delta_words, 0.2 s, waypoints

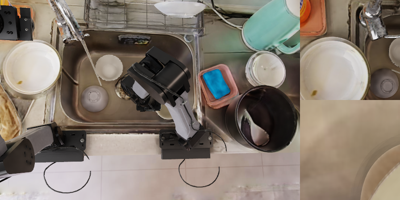R 130 986 159, 31 95 2, 95 -32 2, 40. L -270 532 274, 0 90 44, 100 0 1, 92. Camera 1049, 12 98 18, 99 -12 0

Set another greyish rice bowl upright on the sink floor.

R left 16 up 28 away 5 cw 4 tipleft 3 open 1 L right 0
